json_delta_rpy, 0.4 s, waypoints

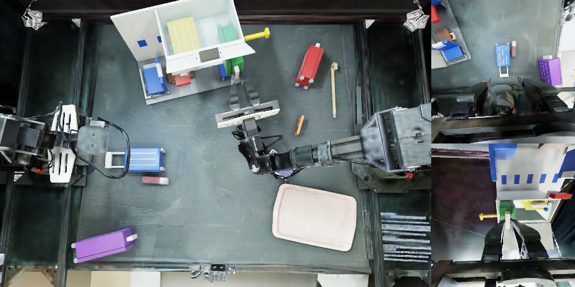R 167 -40 182, 97 25 0, -25 97 0, 10. L -17 278 205, 1 -30 -95, -100 -1 0, 62. Camera -112 0 867, 17 1 -99, 1 -100 -1

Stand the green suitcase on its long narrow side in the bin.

{"right": {"position": {"x": 31.6, "y": 4.8, "z": -0.7}, "rotation": {"roll": -0.1, "pitch": 0.2, "yaw": 0.1}, "grip": 0.00}, "left": {"position": {"x": 0.0, "y": 0.2, "z": -0.1}, "rotation": {"roll": -0.1, "pitch": 0.0, "yaw": 0.0}}}
